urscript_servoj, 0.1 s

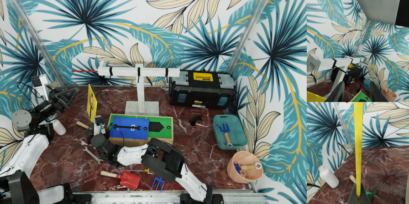R joints 69 129 82 42 38 21, 318 219 175, 86 50 -8, 45 -83 -32, 4. L joints 14 71 46 66 61 -60, 330 227 424, 56 -77 30, -81 -44 39, 43. Camera -108 -64 896, 62 -2 -78, 0 -100 2
servoj([1.2007, 2.2481, 1.4334, 0.7279, 0.6702, 0.3650]) # right
rq_move(245) # right
servoj([0.2370, 1.2357, 0.7972, 1.1442, 1.0709, -1.0450]) # left
rq_move(140) # left

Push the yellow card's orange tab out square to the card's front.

servoj([1.1998, 2.1874, 1.4108, 0.7599, 0.6498, 0.3473]) # right
rq_move(255) # right
rq_move(138) # left
